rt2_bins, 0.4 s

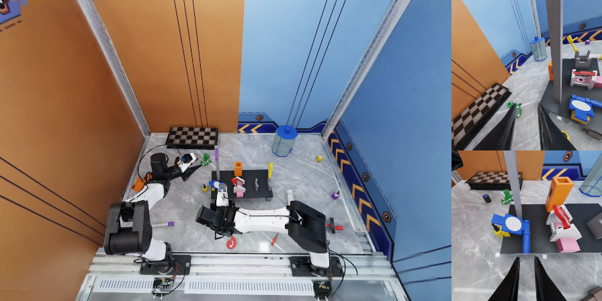R 245 75 104, 85 2 -53, 3 -100 0, 21. L 384 196 187, 59 -78 -23, -80 -52 -31, 33. Camera -131 52 897, 64 1 -77, 1 -100 -1

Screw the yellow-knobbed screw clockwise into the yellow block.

0 128 128 128 128 128 128 198 94 133 56 103 166 150 169
